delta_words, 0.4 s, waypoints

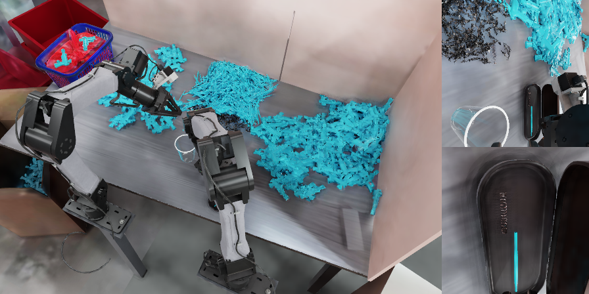R 2 941 507, 28 93 -23, 73 -36 -57, 13. L -136 819 685, 77 64 -4, 56 -71 -44, 20. Camera 1001, 0 83 56, 100 0 0

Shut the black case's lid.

R left 6 up 11 away 1 tipaway 1 cw 1 tipleft 1 open 1 L right 0 tipaway 0 open 1
